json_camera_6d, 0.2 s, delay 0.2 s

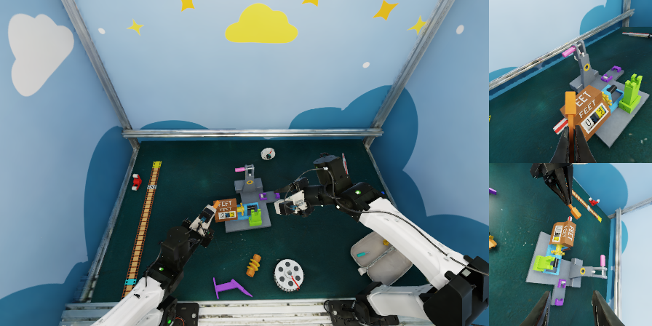R 109 110 755, -77 17 61, -24 -97 -4, 44. L -116 172 818, 39 -53 75, 84 55 -5, 5. Camera 906, 2 -63 -78
{"right": {"position": [0.109, 0.110, 0.755], "rotation": [-0.588, 0.178, -0.789, -0.242, -0.969, -0.039], "gripper": 0.044}, "left": {"position": [-0.116, 0.172, 0.818], "rotation": [0.383, -0.651, -0.656, 0.836, 0.546, -0.053], "gripper": 0.005}}

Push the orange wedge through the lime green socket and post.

{"right": {"position": [0.102, 0.102, 0.752], "rotation": [-0.584, 0.195, -0.788, -0.236, -0.969, -0.065], "gripper": 0.044}, "left": {"position": [-0.053, 0.153, 0.768], "rotation": [0.451, -0.370, -0.812, 0.603, 0.797, -0.028], "gripper": 0.000}}
